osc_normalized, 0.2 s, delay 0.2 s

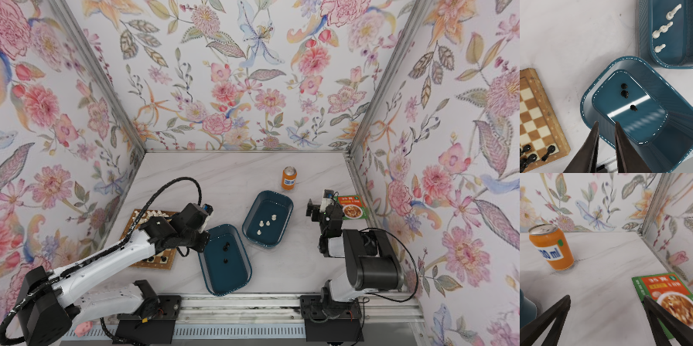R 369 -328 89, 94 -10 -34, -9 -99 3, 95. L 197 133 119, 33 -22 -92, -43 -90 7, 22. Camera -120 -60 882, 63 -1 -77, 0 -100 1

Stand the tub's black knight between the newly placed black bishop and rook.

[0.000, 0.000, 0.000, 0.000, 0.000, 0.000, -1.00, 0.002, -0.110, -0.084, 0.004, 0.004, -0.060, 0.52]
